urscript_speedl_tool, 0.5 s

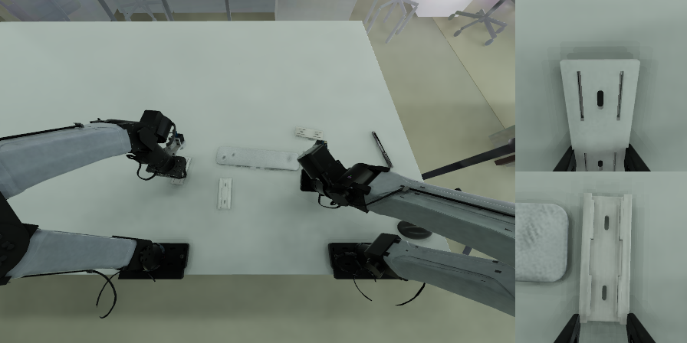R 179 527 183, 3 90 43, 100 0 -7, 40. L -281 543 200, -1 100 -1, 99 0 -16, 40. Camera 558, 0 93 36, 100 0 0

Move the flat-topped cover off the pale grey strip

speedl(in_tool([0.001, 0.000, 0.001, 0.01, 0.00, 0.00]), a=5) # right
rq_move(255) # right
speedl(in_tool([0.001, 0.000, 0.001, 0.00, 0.00, 0.00]), a=5) # left
rq_move(255) # left
